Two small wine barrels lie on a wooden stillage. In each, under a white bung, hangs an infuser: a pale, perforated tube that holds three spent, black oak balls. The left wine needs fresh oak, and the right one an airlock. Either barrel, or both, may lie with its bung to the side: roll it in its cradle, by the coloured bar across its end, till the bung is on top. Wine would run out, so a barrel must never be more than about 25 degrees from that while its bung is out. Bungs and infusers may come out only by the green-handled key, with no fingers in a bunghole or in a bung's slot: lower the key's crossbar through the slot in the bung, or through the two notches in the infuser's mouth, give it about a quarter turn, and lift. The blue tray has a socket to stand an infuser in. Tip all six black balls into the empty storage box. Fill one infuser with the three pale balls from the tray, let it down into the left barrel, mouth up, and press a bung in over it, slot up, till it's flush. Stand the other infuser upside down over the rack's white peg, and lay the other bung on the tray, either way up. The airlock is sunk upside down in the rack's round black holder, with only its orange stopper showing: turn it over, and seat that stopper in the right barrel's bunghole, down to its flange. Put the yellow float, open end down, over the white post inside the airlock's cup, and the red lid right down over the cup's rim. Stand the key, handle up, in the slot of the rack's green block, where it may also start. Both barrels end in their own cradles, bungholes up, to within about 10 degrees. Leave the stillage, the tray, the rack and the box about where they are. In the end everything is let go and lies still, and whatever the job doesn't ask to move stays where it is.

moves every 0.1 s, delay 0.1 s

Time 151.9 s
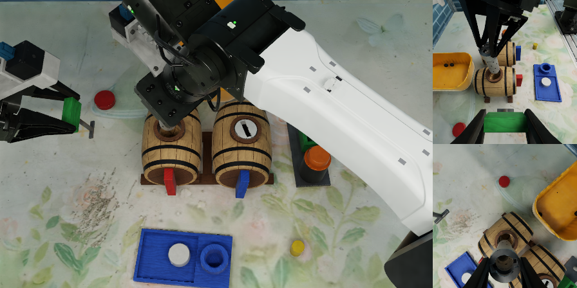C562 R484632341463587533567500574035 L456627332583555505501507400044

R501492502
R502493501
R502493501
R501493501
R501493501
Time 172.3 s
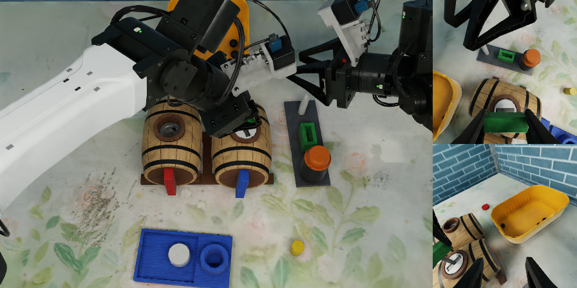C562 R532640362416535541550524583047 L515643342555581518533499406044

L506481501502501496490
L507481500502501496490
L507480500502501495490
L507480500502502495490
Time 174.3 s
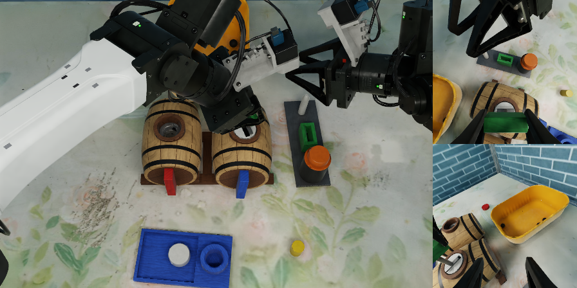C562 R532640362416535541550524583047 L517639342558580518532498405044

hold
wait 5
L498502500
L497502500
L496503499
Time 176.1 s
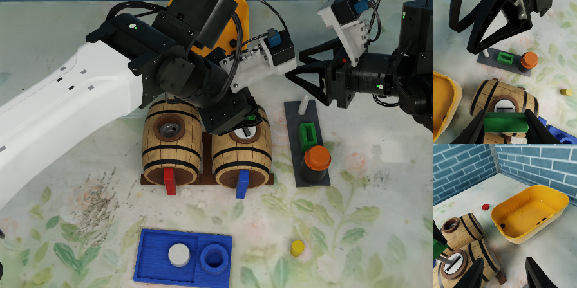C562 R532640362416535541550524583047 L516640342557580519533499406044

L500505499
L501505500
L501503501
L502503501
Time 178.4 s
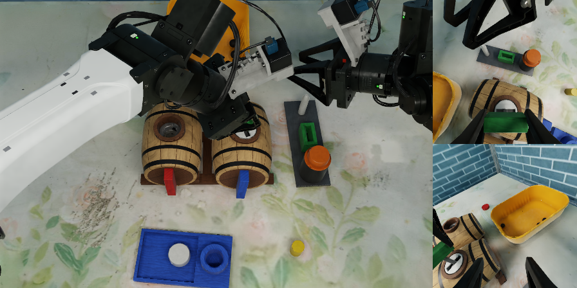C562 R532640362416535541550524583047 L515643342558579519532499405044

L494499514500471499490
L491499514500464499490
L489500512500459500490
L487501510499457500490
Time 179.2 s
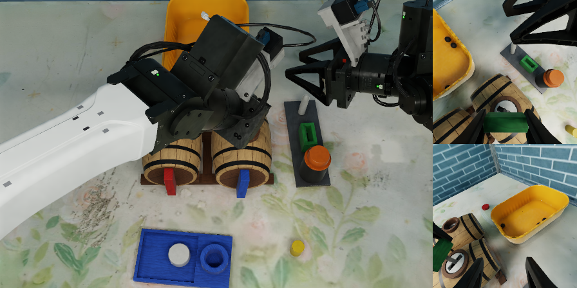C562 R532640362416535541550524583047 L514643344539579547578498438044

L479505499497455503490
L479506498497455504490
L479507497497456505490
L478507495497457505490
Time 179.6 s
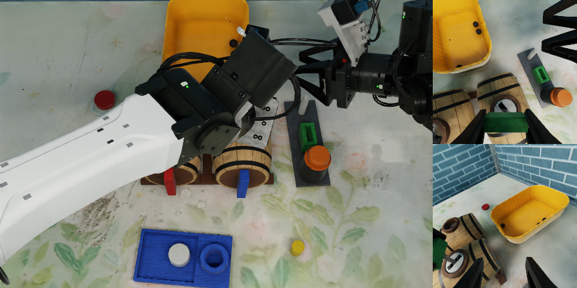C562 R532640362416535541550524583047 L513643343520579558596497471044

L485506496498463505490
L491504497499469504490
L496502499500479504490
L500500501500486502490
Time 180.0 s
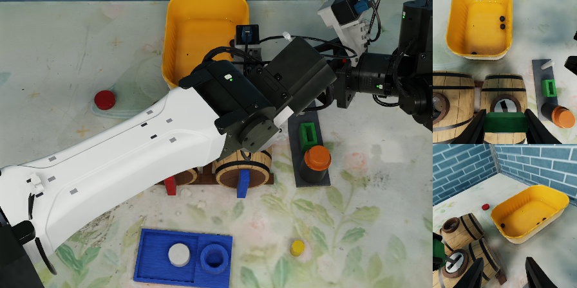C562 R532640362416535541550524583047 L513643343500580560600498503044

L500496500500492502490
L500492500501494501490
L501489500501496501490
L501486501502497501490
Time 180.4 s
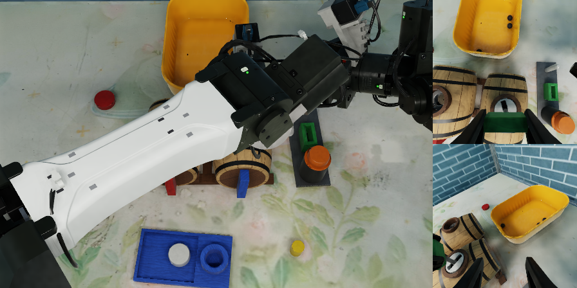C562 R532640362416535541550524583047 L513642343495581558600499510044

L502483501502497501490
L502479501503497500490
L502472501503498500490
L502471501503498500490
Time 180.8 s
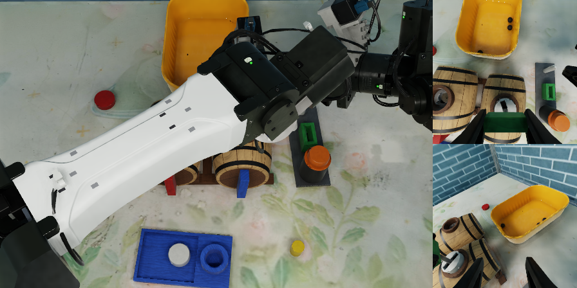C562 R532640362416535541550524583047 L514637344496581559599497510044

L500476502502497502490
L499483502501497503490
L492494502501495503490
L485500501501493502490
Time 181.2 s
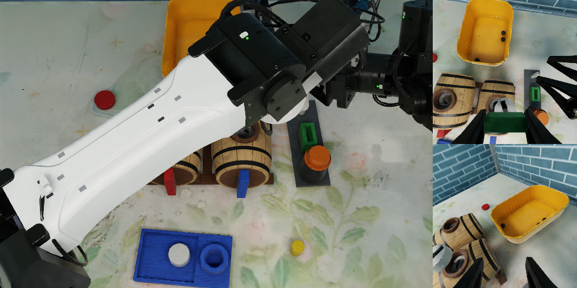C562 R532640362416535541550524583047 L516628345499579561599494510044

L466507499501490502490
L450507497501488501490
L435500496503486500490
L430492500506485498490
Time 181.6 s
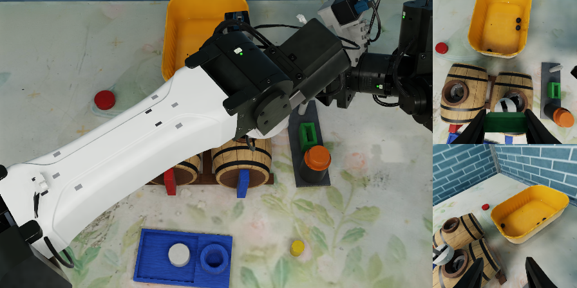C562 R532640362416535541550524583047 L506637341490582556599502515044

L441491501506487498490
L454494502505489499490
L474494504505492499490
L485495504505494499490
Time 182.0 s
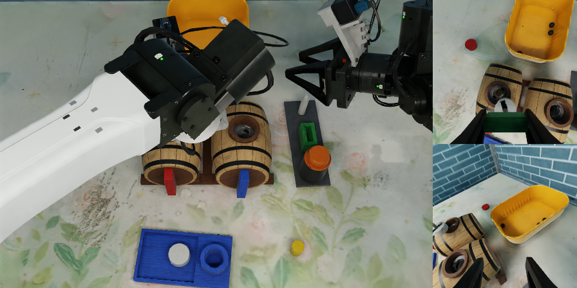C562 R532640362416535541550524583047 L488637340484582555597502526044

L492492504505496499490
L494490504505496499490
L494488504504496499490
L493488503504496500490
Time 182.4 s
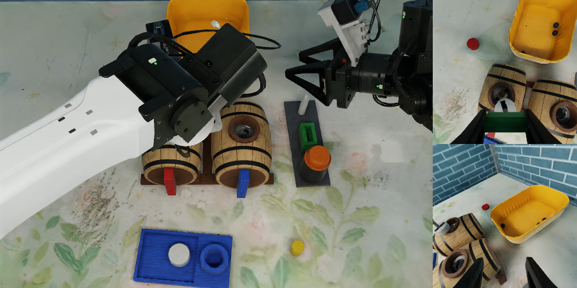C562 R532640362416535541550524583047 L486638340483582555596502527044

L493488503504496500490
L494489503504497500490
L496490503503498499490
L498494502
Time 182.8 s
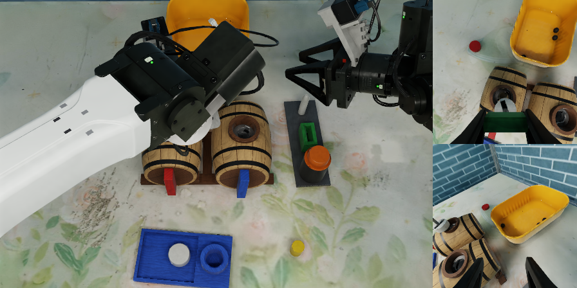C562 R532640362416535541550524583047 L485637341483581557596500529044

L500497501
hold
hold
hold
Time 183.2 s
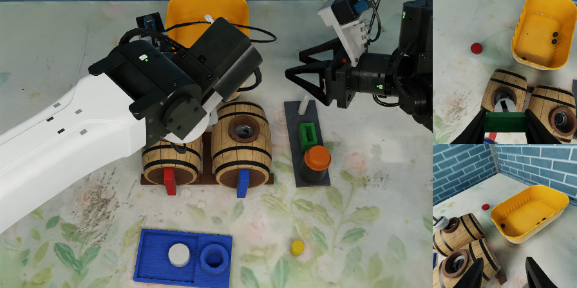C562 R532640362416535541550524583048 L485635341482580558595499530044

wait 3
L501501502
L501501503500501500490
L498503505
L495506507
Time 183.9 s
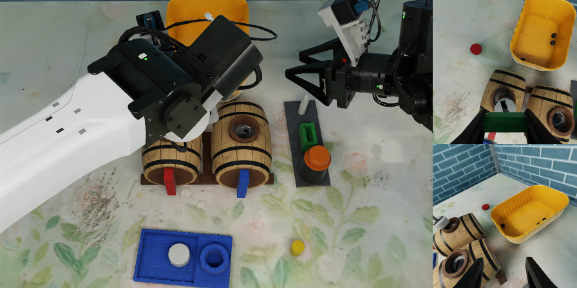C562 R532640362416535541550524583048 L485635342483580558595499530044

L494507507
L495509505
L497510501
L499511498498501502490
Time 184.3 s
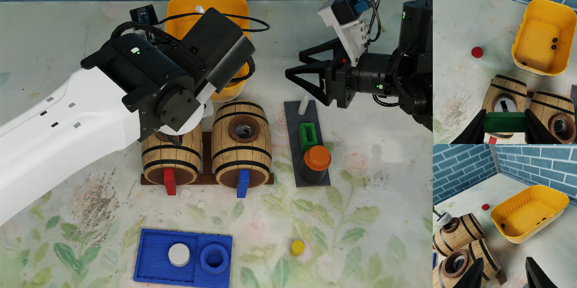C562 R532640362416535541550524583048 L483635344482579559595498531044

L499510498
L499509498
L499509498
L499509498
L499509498
L499509498
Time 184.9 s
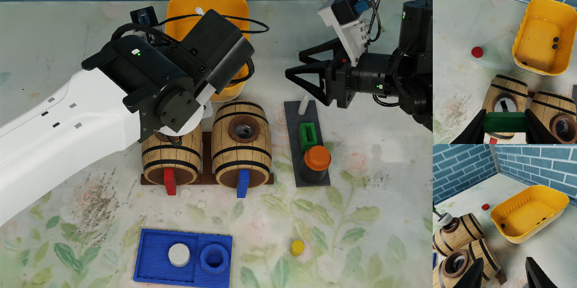C562 R532640362416535541550524583048 L483635344482579558595499531044

L499507498
L500504499
L501502500
hold
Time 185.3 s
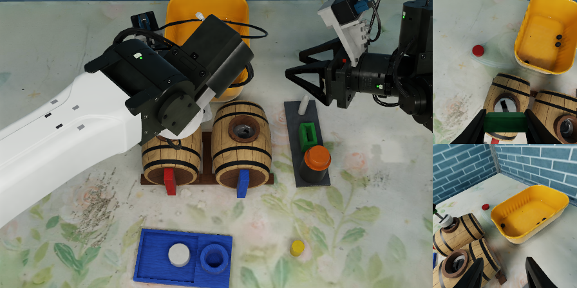C562 R532640362416535541550524583048 L483637343481580558595500531044

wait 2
L501502500
L502503501500501499490
L503505502
L503508502
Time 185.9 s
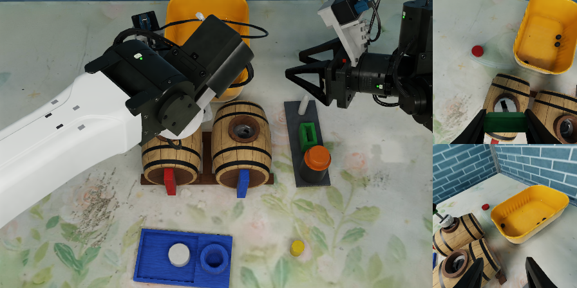C562 R532640362416535541550524583048 L483637344482579558595500530044

L503507501
L502508501
L501507501
L502505502
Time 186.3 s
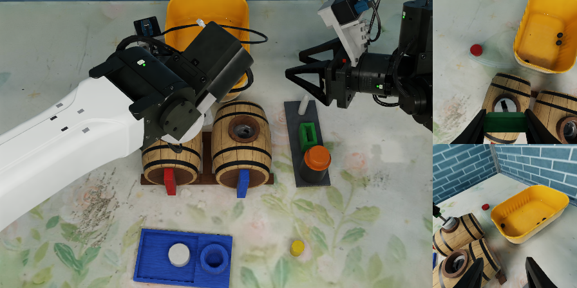C562 R532640362416535541550524583048 L483640344482579558595500530044

L502503503
L502502504
L505503506500504499490
L509504507500508498490
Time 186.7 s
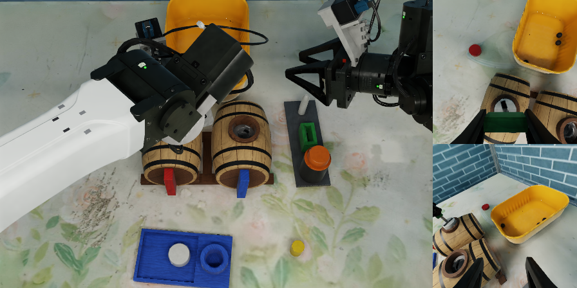C562 R532640362416535541550524583048 L483640344482579559596500529044

L510506507501513498490
L512507505501517497490
L513505504501522496490
L514506503501525496490
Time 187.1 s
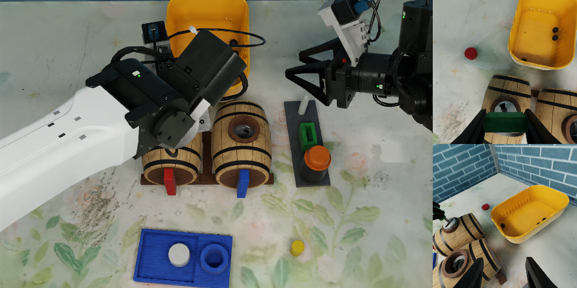C562 R532640362416535541550524583048 L483642345487579560598502519044

L510509501500524497490
L507511499499522498490
L503512498497516498490
L499514498496511499490
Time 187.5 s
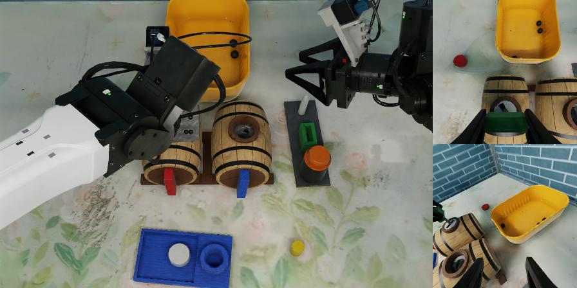C562 R532640362416535541550524583048 L484643344502578563600500497044

L499514498496506500490
L499514497496504500490
L499514497495502501490
L498514497495501500490
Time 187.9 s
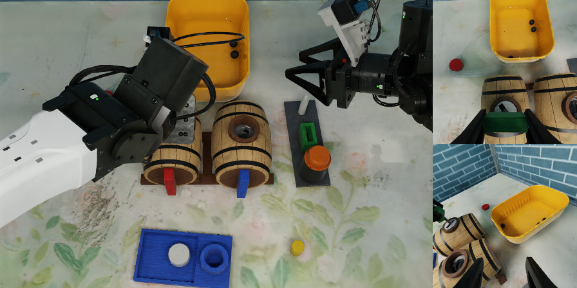C562 R532640362416535541550524583048 L484643344505577563600499492044

L498514497495501500490
L498514497495501500490
L499513497495501500490
L499513497496500501490
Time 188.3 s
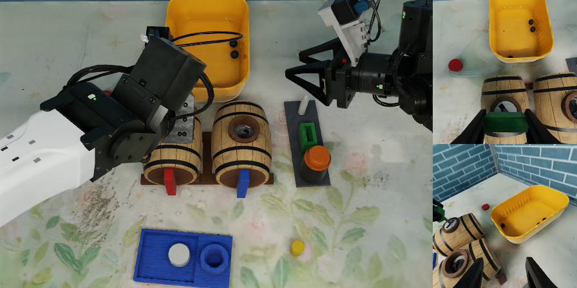C562 R532640362416535541550524583048 L484643345506577563600499492044

L499513497496500501490
L498513497496500501490
L499513497496500501490
L498513497496500501490
L498513498496500502490
L498513497496500502490
L498513497496500502490
L498513497496500502490
L498513497496500502490
L505511498497509502490
L511510498497518502490
L513509496497527502490
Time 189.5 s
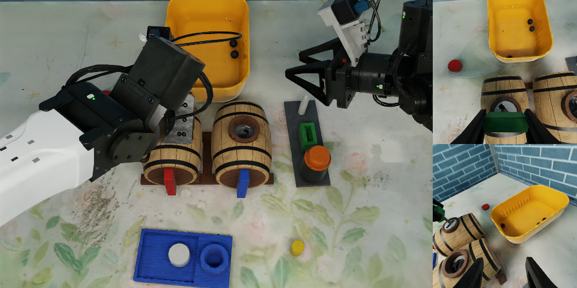C562 R532640362416535541550524583048 L484643345508578563599499488044

L515508495497534501490
L514508493497537501490
L513507491497540501490
L512507489498541501490
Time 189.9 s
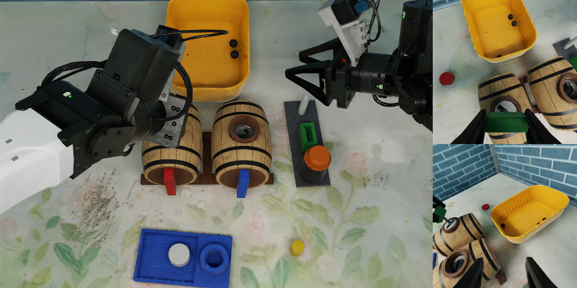C562 R532640362416535541550524583048 L485643344525579556591501458044

L511507488498541501490
L508506488498539501490
L506505489498536501490
L504504494498528501490
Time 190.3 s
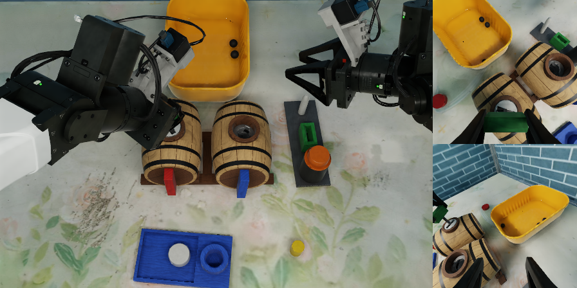C562 R532640362416535541550524583048 L485643344544578545571500430044

L502502499498521502490
L501502500498513502490
L501502501498507502490
L501502501498504502490
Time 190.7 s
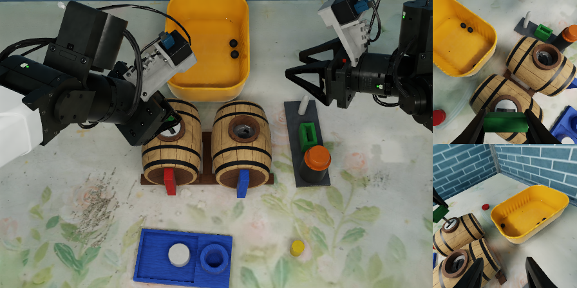C562 R532640362416535541550524583048 L485643344551578536559499419044

L500502501498502502490
L500502501
L500502501
L500502501
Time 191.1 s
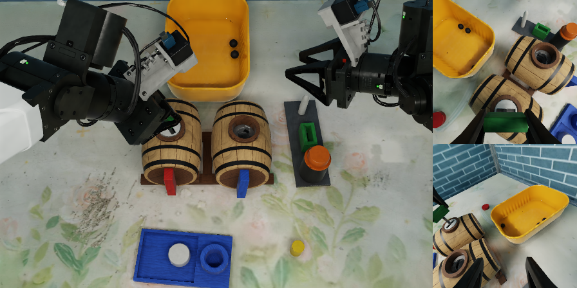C562 R532640362416535541550524583048 L485643344551579535558499418044

L500502501
L500502501
L500502501
L500502501
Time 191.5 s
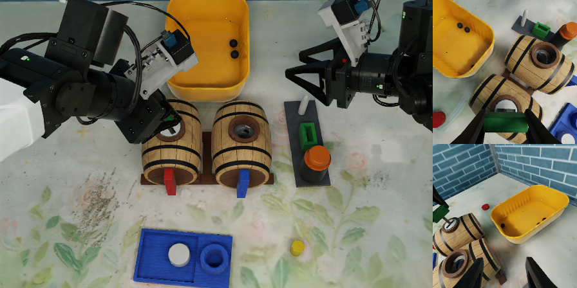C562 R532640362416535541550524583048 L485643344550579534557499418044

L500502501
L500502500
L500502500
hold
L501501499500501500490
L501500498500503500490
L501498499500503500490
L501495500
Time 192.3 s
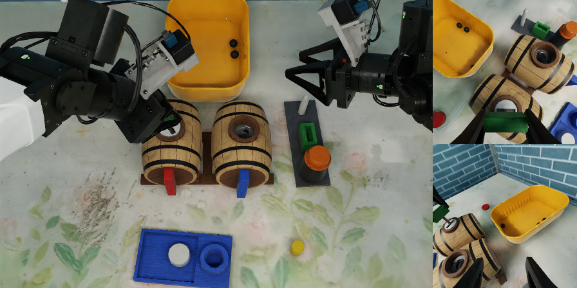C562 R532640362416535541550524583048 L485643344550580534557499418044

L501492500
L501490500
L500485499501501499490
L499481498
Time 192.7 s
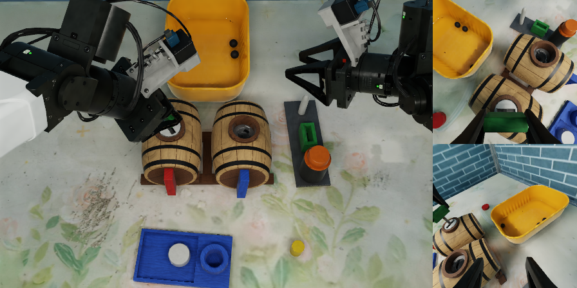C562 R532640362416535541550524583048 L485643344550581532556499417044

L498478497
L498475498502501498490
L498475498503500498490
L498477498503500498490
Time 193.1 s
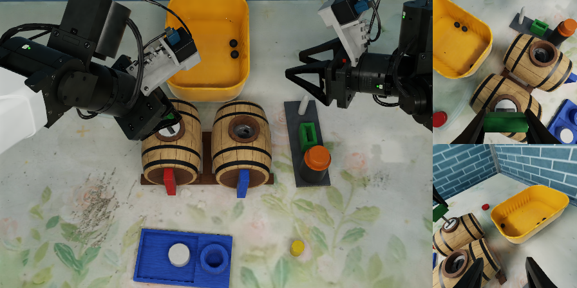C562 R532640362416535541550524583048 L485642344549581531555499416044

L498480498503500498490
L498480498503500497490
L498480498503500497490
L498480498503500497490
L499480498503500497490
L500482498503500497490
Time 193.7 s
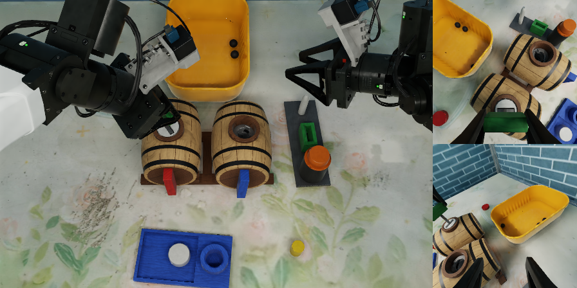C562 R532640362416535541550524583048 L485641344549581531555498416044

L501484499503500498490
L504489503503501498490
L506494505503501498490
L505498504
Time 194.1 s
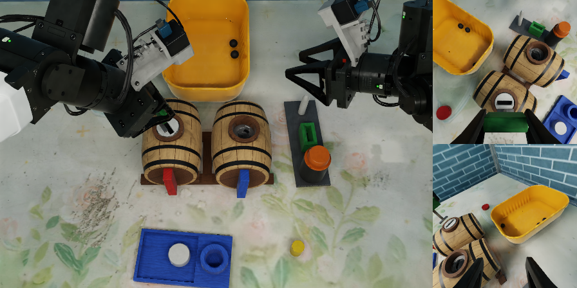C562 R532640362416535541550524583048 L483637342549581532555499417044

L505500503
L504501502
L504501502
L503502501
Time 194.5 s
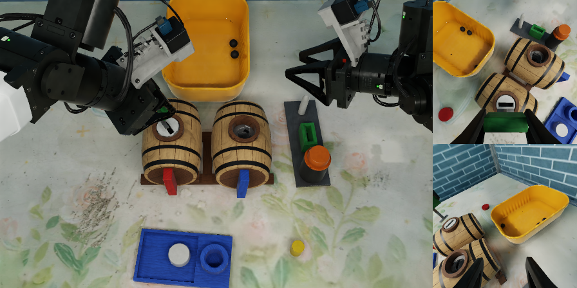C562 R532640362416535541550524583048 L484636343550580533555500417044

L501503500
L500504499
L500504499
L500504498
